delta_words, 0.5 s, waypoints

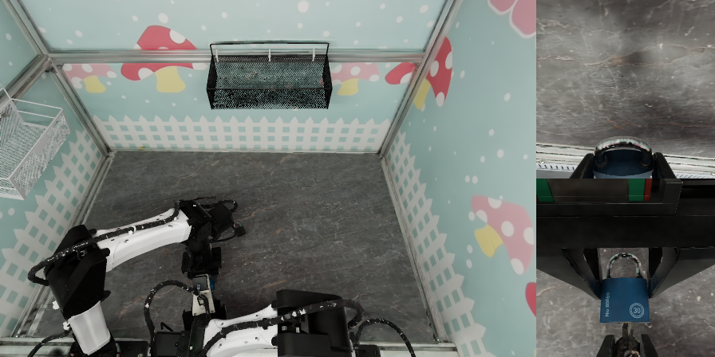R -155 813 236, -11 59 80, 99 0 14, 17. L -164 816 288, 4 96 -29, 99 0 15, 37. Camera 893, 1 78 62, 100 -1 0

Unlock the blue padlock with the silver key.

R left 1 up 1 away 3 tipaway 2 close 13 L right 1 up 1 near 2 tipnear 1 close 5
